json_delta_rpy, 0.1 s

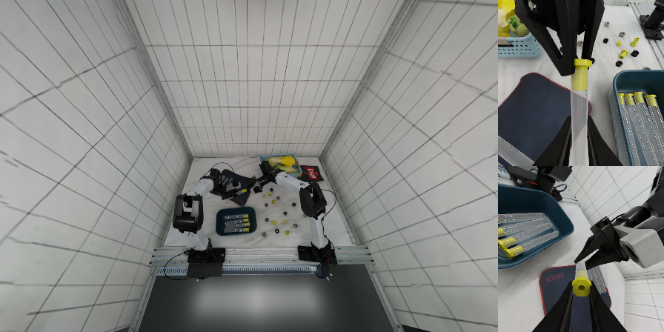R 332 87 151, -28 88 -39, 56 48 68, 21. L 322 150 116, 6 -77 -64, -100 -8 1, 18. Camera -126 69 923, 64 0 -76, -1 -100 0

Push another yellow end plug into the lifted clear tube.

{"right": {"position": {"x": 0.2, "y": -0.4, "z": 0.4}, "rotation": {"roll": 0.3, "pitch": -0.2, "yaw": 0.1}, "grip": 0.06}, "left": {"position": {"x": 0.2, "y": 0.4, "z": -0.1}, "rotation": {"roll": 0.0, "pitch": 0.1, "yaw": 0.1}, "grip": 0.04}}
